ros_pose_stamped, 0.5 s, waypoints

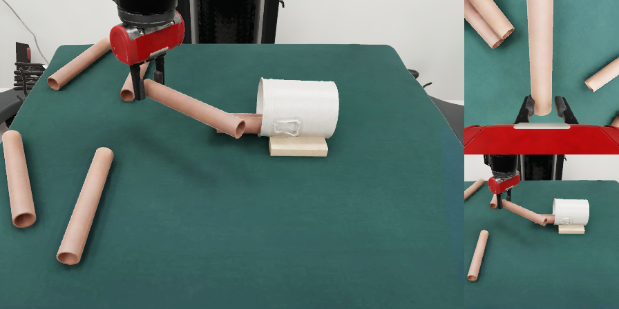R 575 -108 87, 8 -2 -100, 79 -60 7, 26. Camera 1063 0 404, -73 3 -68, 0 100 3
pose: {position: {x: 0.5748, y: -0.1079, z: 0.0866}, orientation: {x: 0.895, y: 0.444, z: 0.030, w: 0.025}}
gripper: {position: 0.0260}

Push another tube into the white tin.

pose: {position: {x: 0.5440, y: -0.1175, z: 0.0665}, orientation: {x: 0.723, y: 0.688, z: 0.045, w: 0.044}}
gripper: {position: 0.0141}
